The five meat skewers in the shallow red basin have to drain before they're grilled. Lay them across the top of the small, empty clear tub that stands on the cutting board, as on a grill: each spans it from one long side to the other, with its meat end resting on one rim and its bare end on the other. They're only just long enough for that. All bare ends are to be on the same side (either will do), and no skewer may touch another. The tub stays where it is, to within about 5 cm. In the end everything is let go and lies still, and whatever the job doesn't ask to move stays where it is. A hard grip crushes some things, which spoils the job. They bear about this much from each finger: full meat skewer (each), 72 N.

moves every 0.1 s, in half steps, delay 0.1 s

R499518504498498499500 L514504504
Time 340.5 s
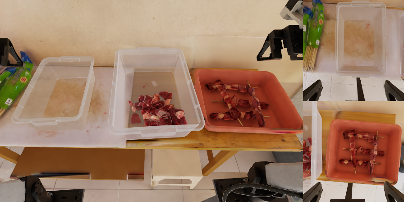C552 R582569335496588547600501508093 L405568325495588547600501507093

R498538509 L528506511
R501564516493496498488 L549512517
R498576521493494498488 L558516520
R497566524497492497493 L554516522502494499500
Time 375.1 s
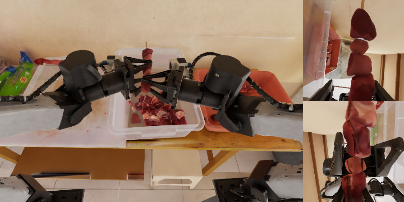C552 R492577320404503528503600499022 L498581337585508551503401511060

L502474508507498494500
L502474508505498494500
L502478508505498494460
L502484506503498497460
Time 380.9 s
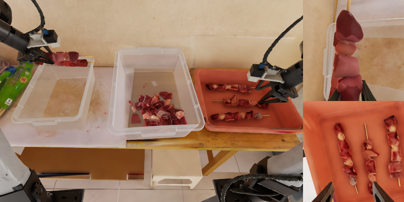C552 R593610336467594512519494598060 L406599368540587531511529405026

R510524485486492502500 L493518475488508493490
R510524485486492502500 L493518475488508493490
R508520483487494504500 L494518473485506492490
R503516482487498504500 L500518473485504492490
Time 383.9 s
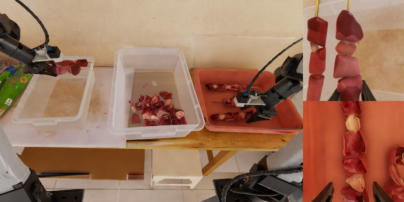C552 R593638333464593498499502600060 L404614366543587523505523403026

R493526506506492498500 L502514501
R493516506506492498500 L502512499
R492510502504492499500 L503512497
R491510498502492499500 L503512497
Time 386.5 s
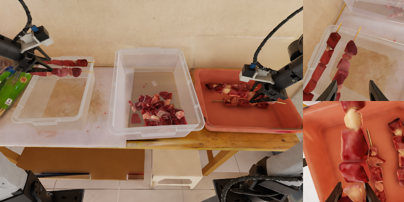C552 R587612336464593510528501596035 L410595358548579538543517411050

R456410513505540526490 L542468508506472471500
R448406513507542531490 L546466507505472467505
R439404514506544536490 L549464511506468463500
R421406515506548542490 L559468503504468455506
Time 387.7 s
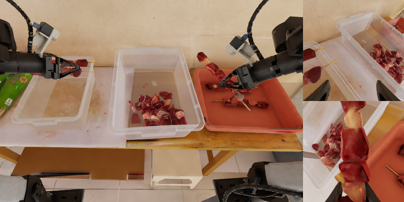C552 R554595336439574529570533563035 L435590351566551555574470440070

R403428531500532563490 L556452505492482444500
R403424531498528563490 L556448505491486446500
R404422528498526565490 L554446505491486446500
R406416528498524565490 L554448505489488447500
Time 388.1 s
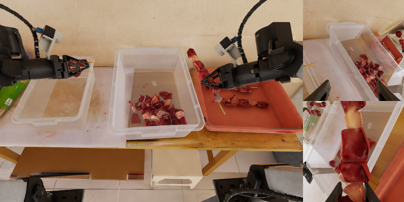C552 R539594336429562533569554548035 L444589349572539557568446451070

R406412528496520566490 L553450503486488446500
R406406528496518566490 L552448501484490446500
R406404528496514566490 L552446501485492448500
R407404525494512564490 L552444499483492449500
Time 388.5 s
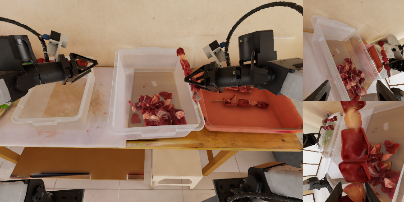C552 R525593337420549534559575531035 L453587347578528556554424464070

R409402525494510564490 L550444500483492451500
R412406526491508563490 L548446500481492451500
R414406525491508561490 L546446501480492452500
R420404526492506559490 L542448502480492454500
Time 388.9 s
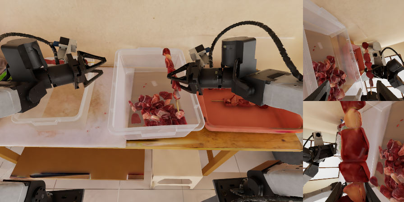C552 R510591337411534531541590516034 L463585345582519553535409477070

R430402523495506556490 L537450504482492459500
R444402521498504551490 L529454506485492465500
R466408518507504540490 L515460510495492474500
R473412516511504536490 L513466509496494478500
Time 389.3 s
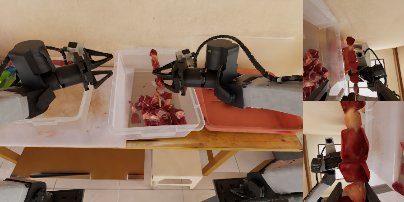C552 R499589338407523528525597502034 L469581343585511552518402491070

R475414514512504534490 L515472508494494481500
R472418510512502532490 L518474505494496481500
R476422509513502530490 L516478506495496483500
R480422510512502528490 L511480509495496485500
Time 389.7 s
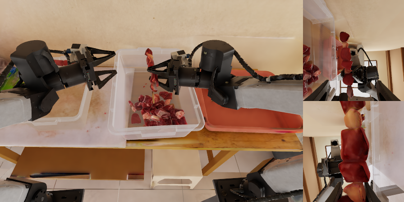C552 R495588338405517527517598495034 L472579342586507551510401497070

R484420511516502527490 L508482512499494488500
R484420511516502527490 L509484510499494488500
R482418509516502527490 L511484509499496488500
R484418509518502526490 L509484510499496488500
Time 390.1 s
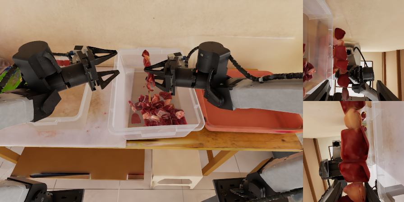C552 R492588338405515527513599491034 L474578342586505551505400502070

R488418510519502523490 L505484511502494491500
R495416512523502522490 L501484512505494494500
R497416511525502520490 L499486511507494496500
R497418511525502520490 L499486511507496496500
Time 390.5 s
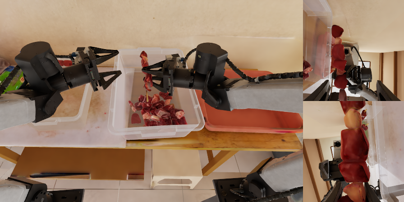C552 R491588338404514526511599488034 L475578341586505551502400505070

R497418511525502520490 L499486511507496496500
R499424511524502518490 L500488508508496498500
R500436508521502515490 L500490506506496498500
R501456504515502510490 L501492504
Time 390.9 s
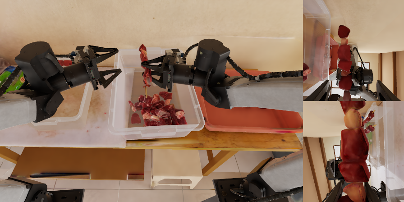C552 R490582339404508527506600494034 L475577342585503552501400503070

R502472501510502507490
R504482499506502505490
R504488499
R503494497
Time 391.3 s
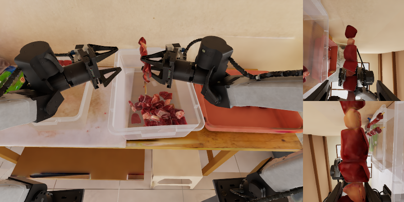C552 R490578340404503528503600499034 L475576343585501553501400502070

hold
hold
R500506500
R500506500
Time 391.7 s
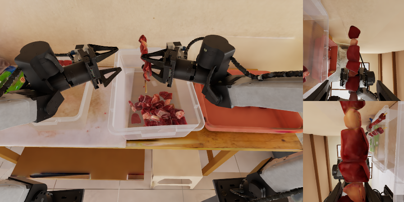C552 R490577340404502528502600500034 L475576343585501553501400502070

R500506500
R500506500
R500506500
R500506500
R500506500
R500506500
R500506500
R500506500
R500506500
R500506500
R499504498
hold
R500504500 L518500511
L538500524
L560498541
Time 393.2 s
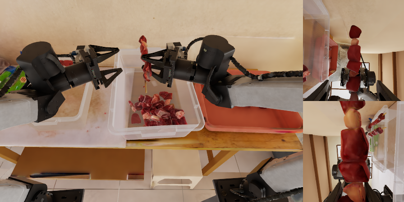C552 R490577340404502528502600499034 L477578343585503552501400504070

L565488552
L559480553508496498500
L559478553508494498500
L561476553507494496500
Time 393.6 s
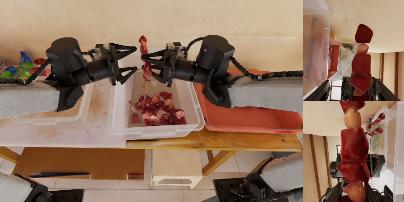C552 R490577340404502528502600499034 L488580350587505550502400506070

L545478541507494496500
L529482533507494496491
L516484527505492496491
L510480520507494496495
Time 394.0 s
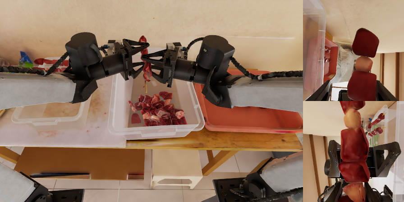C552 R490577340404502528502600499034 L497580355586505550503400505064

L506480513505496496500
L500482508505496496500
L498482509505496496500
L498482509505498496500
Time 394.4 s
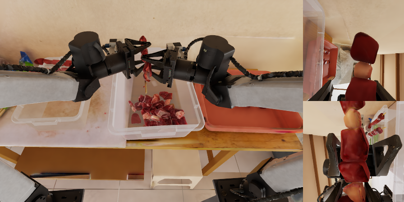C552 R490577340404502528502600499034 L498580356586505552502400505061

L500482506505498496500
L500484506505498496460
L499490504503498497460
L499496502502500499460
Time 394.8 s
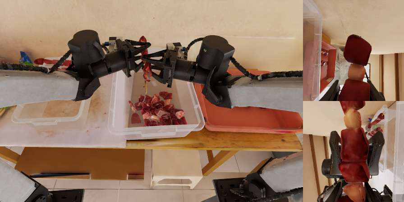C552 R490577340404503528502600499034 L498578357585503552501400503038

L499500502500500500466
L499500502500500500466
L500500500500500500466
R500498500502498499527
R500498500502498499527
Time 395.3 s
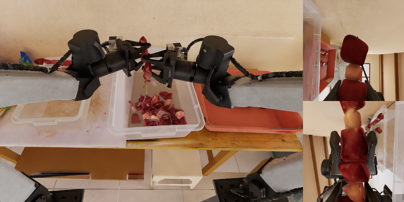C552 R490578340404503528502600498035 L498578357585502552501400503035

R499498498502498499524
L498494499
L499492498
L499492498
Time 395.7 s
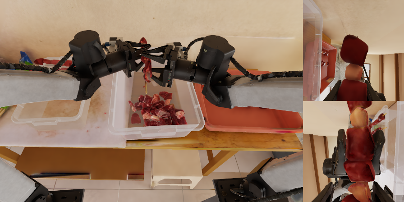C552 R490577340404502528502600499060 L498579357585503552501400504035

R515502500 L484492496
R532504501498500499500 L470494496500498500490
R560506505491506492500 L446498495495492506490
R583512505486512487500 L424502491488488510490
R566516497486510487500 L435502486490490509490
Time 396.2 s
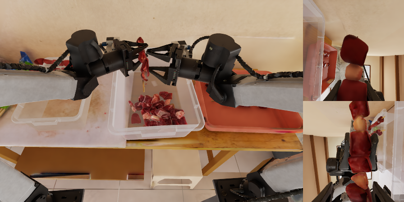C552 R496576341405503531502600500060 L494579359583505555502400505034

R563530496477514480500 L437508483484486515490
R565548500467520472500 L437526483475480520490
R581554505459528466500 L421538486466474527490
R588548509458532464500 L411540489465468529490
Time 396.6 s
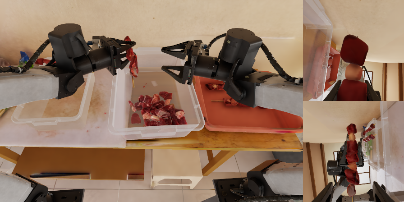C552 R507576341408512538510599492060 L484577357578513561507401513034

R591544511458534464500 L408542492463466532490
R593548510458536462500 L410538493463466532490
R595554505456536463500 L410530493465466531490
R594554501456536463500 L407526490465468531490
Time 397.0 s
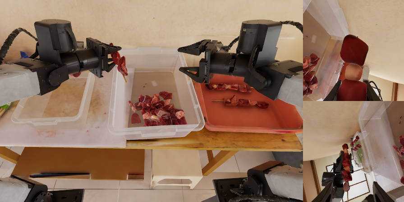C552 R520578344418531549521594474060 L472582357564535569516407532034

R596550499456536463500 L406528486465468531490
R598548498458536462500 L406528484465468531490
R599546496458536462500 L407530481464468534490
R601550495455536461500 L406528480464468534490
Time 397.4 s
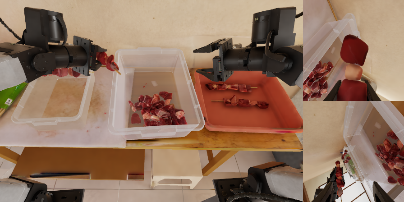C552 R533580346434551555529585455060 L459585358546554571521416550034

R601556495453536462500 L406528480464468534490
R602556493453536462500 L405538480460468533490
R603554489453536462500 L403550481456468534490
R602548487453536462500 L401552477456468534490
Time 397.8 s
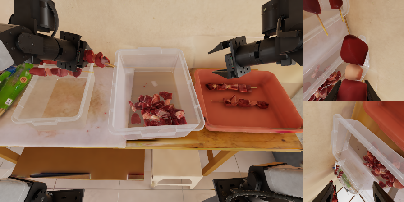C552 R547584348454570555532571437060 L446585358526568569523427564034

R602546487455536461500 L403548474456468534490
R604544486455538461500 L402542472456468534490
R606544484456538463500 L402538472456468534490
R607542481454538464500 L401540469456468534490
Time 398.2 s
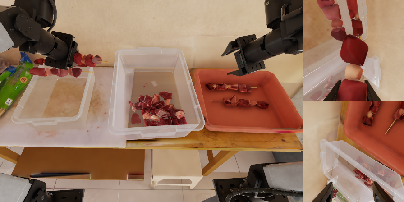C552 R561587350475584548530554421060 L433589359505581558521442579034

R601548481454540464500 L400542465454468534490
R594554479454540464500 L399540463454466534490
R581570478454540464500 L399536461452466535490
R577578479455542461500 L398534459452466535490
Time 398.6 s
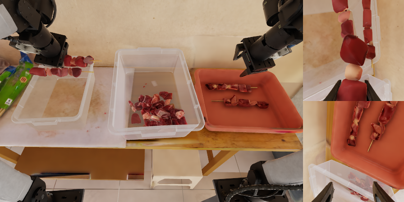C552 R573593352496593535524535410060 L421593359485589543515459590034

R572578481458542462500 L402532456452468535490
R564570483462540463500 L409530452455470532490
R553552482470534469500 L425524451460476526490
R547540482473530472500 L435520450463478523490
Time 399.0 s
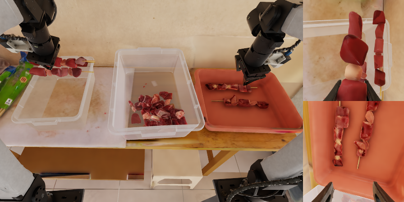C552 R581605353514597518512516402060 L408597359468591526506474596034

R541532482478526475500 L443514454467482522490
R536528481479522477500 L450514456468484520490
R533528476477520480500 L454514457470486517490
R529522477478518481500 L459514460471488515490
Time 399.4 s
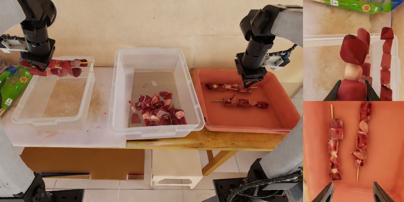C552 R586610354523597510504510401060 L402598358460590516500482598034

R524518476480516483500 L465512460473490514490
R524518474480514483500 L465510460475490514490
R523520472480514483500 L467510460475490514490
R524520474478514483500 L465510460473490514490
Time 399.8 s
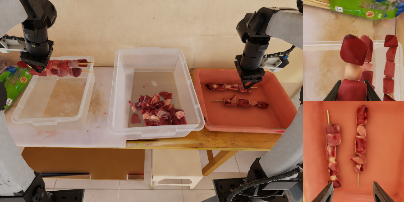C552 R588612354527596506499506400060 L399599358456589511497487599034

R519516473481512487500 L470510461474490512490
R517510474484508488500 L476510461476494509490
R514504471485508490500 L480508460479494508490
R514504471485506490500 L482504461479496508490
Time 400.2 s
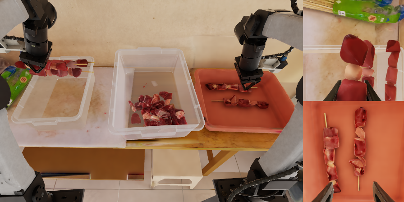C552 R588614355529596503496504400060 L397599358454588507495489599034

R514504471485506490500 L482504461479496508490
R514504471485506490500 L482506461479496506490
R512504476487504491500 L486506467483496505490
R507504481490504495500 L490504474487498504490
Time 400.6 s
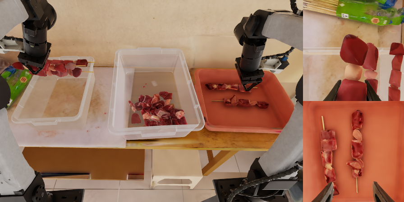C552 R590614353532595500495501400060 L395600356452588504494493600034

R503502489493502496500 L497502482490500503490
R500500494 L501502489494500500490
L502504493
L502504499
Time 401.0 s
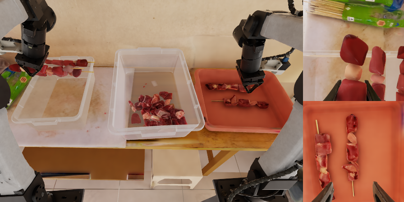C552 R591614351534594495493497400060 L394600353450587499493497600034

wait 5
R515512502 L502508501
R532524501 L502514501
R552542499 L502528501
R572556496 L502538501500502500490
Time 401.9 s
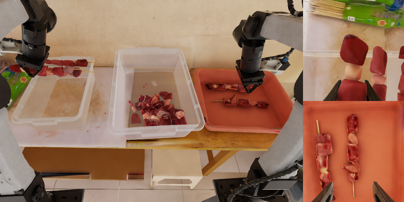C552 R592616351534594496493498400060 L394601353451587498493498600034

R568550499 L503534503
R566554504502494501500 L502532506
R562560507504492501500 L502532508506504500490
R556558505502492501500 L502528506506504500490
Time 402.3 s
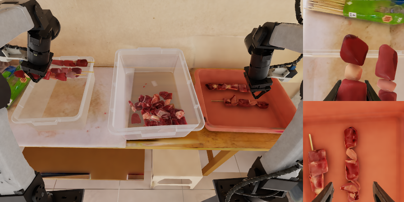C552 R602623350534594495492497400060 L394608353451587496493500600034

R550566506502494501500 L502522508506504500490
R544574508502494501500 L503516510508504500490
R531564506502494501500 L502510508508504500490
R524562503 L503510503506504500490
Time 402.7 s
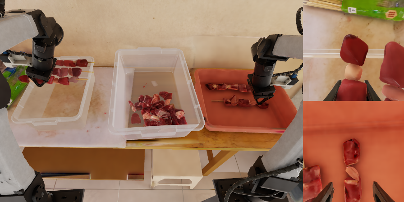C552 R609632350534594494493497400060 L394613353451587497493500600034

R517556508504496501500 L504506505506504500490
R512550507 L504504505506504500490
R511546503 L503500503506504500490
R508530500 L502496501
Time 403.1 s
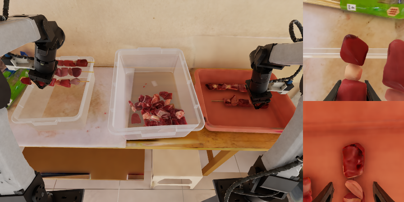C552 R611640350534594495494497400060 L394616353451587497493499600034

R508518498 L502492501
R507512496 L502490501
R507512494 L504490501
R506512492 L504488499
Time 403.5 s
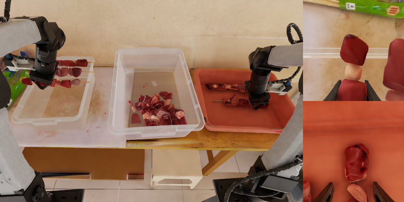C552 R611641351535594497494498400060 L394617354451587498494499600034

R504510493 L504488499
R502508493499498502460 L502488499502502499514
R500508494499500502460 L502492501502500499514
R498508492497500503460 L501498502500500500512
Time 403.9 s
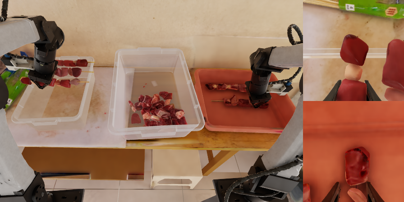C552 R612642351535594497495499400036 L394615353450587500495497600041

R495502491497500503470
R495502491497500503470
R495502491497500503470
R495490491 L500488500
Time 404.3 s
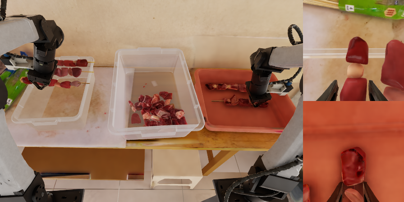C552 R612642351535594497495499400031 L394615353450587500495497600047

R495476491 L500472500
R494442493499498504490 L501440498501502498500
R494408493502496508490 L500416494503504495500
R486374502512490511490 L503410489507512488500
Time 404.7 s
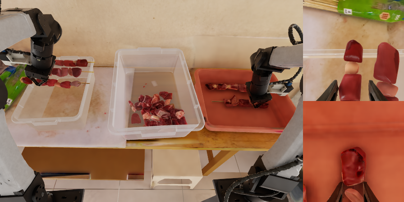C552 R612641349534594495495496400031 L394609355450587502495495600047

R480348516523484516490 L506408486513520480500
R459356518529476521490 L515428481517524474507
R442378517530472524490 L525444484521528473507
R445414510523476522490 L529472492516524477500
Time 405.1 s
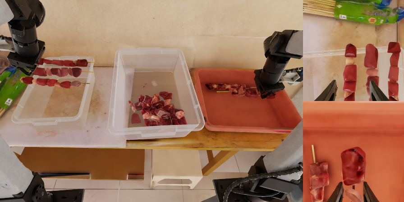C552 R610623350527596505502504400031 L395594353457589514503486599052

R434424515524474524490 L543494498516526477500
R425422522528472525490 L551506502517526474500
R428420525530474523490 L549508502516522477500
R421410528534474523490 L556496505522524475507
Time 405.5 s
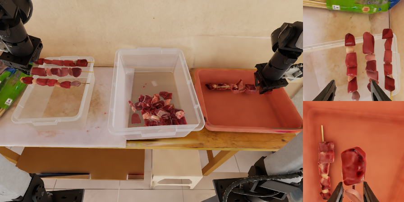C552 R602616350514598514511512401031 L400591349468592525512478597053

R417408529536472525490 L560492507526526476507
R423412529534474523490 L558496506524524476500
R419408530536474525490 L563494509526526476500
R415404531537472527490 L568492511528526475500
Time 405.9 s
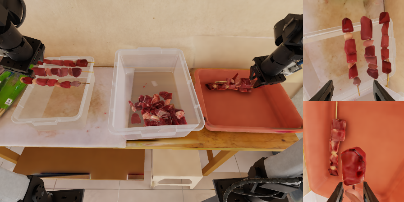C552 R593609351502597524520523405031 L407590347480591536518468593060

R419408528536474525490 L564496511526524476500
R412406528539472526490 L565490510528526475507
R406404528541470527490 L568488511530528474507
R414412527538474524490 L564490512526526476500
